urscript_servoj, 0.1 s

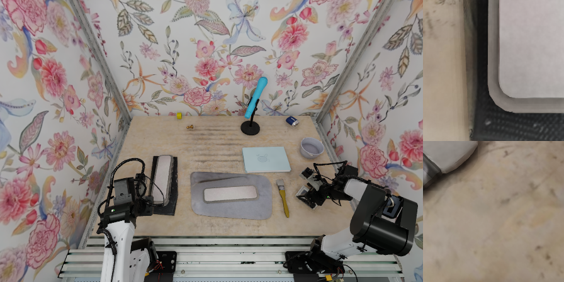R joints -28 87 39 -29 -34 -69, 272 -344 30, 42 41 -81, 70 -71 0, 83. L joints 14 40 32 -53 6 11, 185 331 106, 50 2 -87, 3 -100 0, 38. Camera -124 67 863, 64 1 -77, 0 -100 -1
servoj([-0.4937, 1.5272, 0.6740, -0.5117, -0.5909, -1.2092]) # right
rq_move(24) # right
servoj([0.2499, 0.7007, 0.5641, -0.9275, 0.1072, 0.1855]) # left
rq_move(148) # left

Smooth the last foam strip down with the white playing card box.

servoj([-0.4844, 1.5461, 0.6617, -0.4917, -0.5668, -1.1945]) # right
rq_move(21) # right
rq_move(149) # left
